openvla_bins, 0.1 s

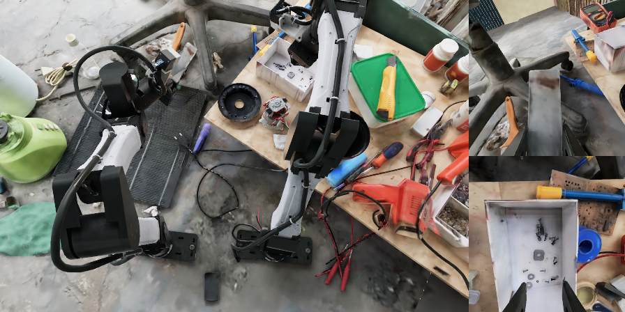R 161 -250 759, -14 4 99, 62 -77 12, 33. L -142 -224 761, 56 -67 48, 73 68 8, 32. Camera 842, 1 -33 -94

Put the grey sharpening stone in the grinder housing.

120 130 122 127 118 132 93 131 128 125 135 130 133 58
